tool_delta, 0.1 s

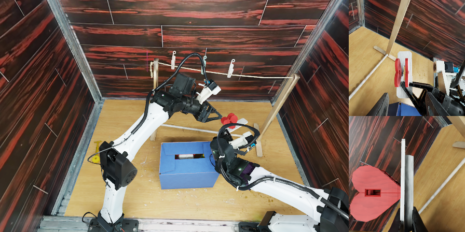R 219 650 430, 28 23 93, 46 82 -34, 15. L 162 554 456, 90 44 2, 21 -39 -90, 51. Camera 893, 0 78 63, 100 0 0

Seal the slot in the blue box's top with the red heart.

R509472491506504511485 L500500500500500500501
